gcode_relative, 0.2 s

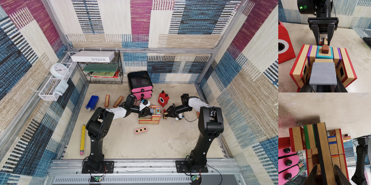R 343 -174 83, -4 83 -55, -99 3 12, 29. L 344 -48 114, -5 -96 -27, -99 2 11, 31. Camera -105 47 911, 63 -1 -78, -1 -100 1

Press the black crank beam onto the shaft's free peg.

T1 G91 G1 X0.0 Y0.0 Z0.0 A0.2 B0.0 C-0.1 S0.0
T2 G91 G1 X0.0 Y0.0 Z0.0 A0.0 B0.0 C0.0 S0.0
